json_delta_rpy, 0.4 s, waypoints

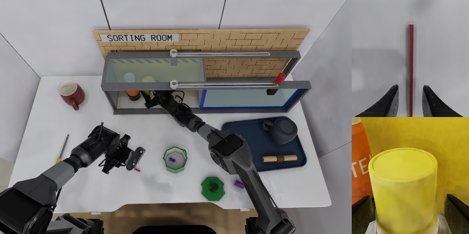R 547 103 56, 75 62 -23, 64 -77 -1, 75. L 231 195 62, 1 0 -100, -89 45 -1, 25. Camera 2 2 868, 45 -1 -89, 0 -100 1

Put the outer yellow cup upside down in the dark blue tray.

{"right": {"position": {"x": 1.2, "y": 3.4, "z": -8.2}, "rotation": {"roll": -0.4, "pitch": 0.6, "yaw": 0.1}}, "left": {"position": {"x": 0.1, "y": 0.2, "z": 0.0}, "rotation": {"roll": 0.0, "pitch": 0.0, "yaw": 0.1}, "grip": 0.26}}
